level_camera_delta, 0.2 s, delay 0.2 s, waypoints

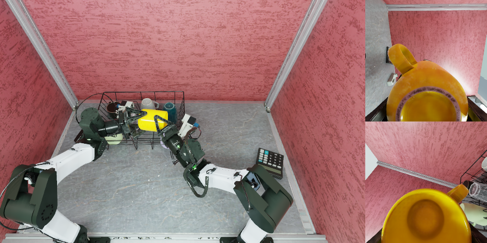R -84 588 474, -60 -22 77, 7 94 33, 81. L -132 587 478, 97 -3 23, -3 -100 -3, 81. Camera 879, 1 78 63, 100 -1 0

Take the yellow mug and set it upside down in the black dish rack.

R497509501498499498459 L503505509500498500459
